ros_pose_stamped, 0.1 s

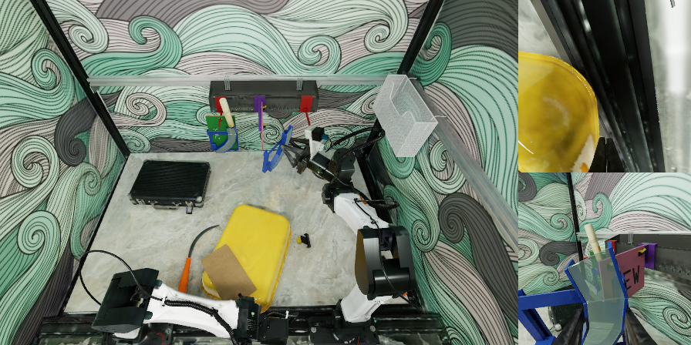R 457 -150 351, 61 78 14, 79 -61 -6, 34. L 31 -12 49, 32 4 -95, -90 32 -29, 0. Camera -126 -55 908, 64 0 -77, -1 -100 0
right_pose: {position: {x: 0.4571, y: -0.1497, z: 0.3506}, orientation: {x: -0.596, y: -0.271, z: -0.669, w: 0.351}}
right_gripper: {position: 0.0344}
left_pose: {position: {x: 0.0308, y: -0.0119, z: 0.0490}, orientation: {x: -0.576, y: 0.801, z: -0.078, w: 0.142}}
left_gripper: {position: 0.0000}

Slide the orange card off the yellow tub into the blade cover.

right_pose: {position: {x: 0.4570, y: -0.1496, z: 0.3505}, orientation: {x: -0.596, y: -0.272, z: -0.670, w: 0.350}}
right_gripper: {position: 0.0000}
left_pose: {position: {x: 0.0421, y: -0.0272, z: 0.0518}, orientation: {x: -0.582, y: 0.792, z: -0.114, w: 0.147}}
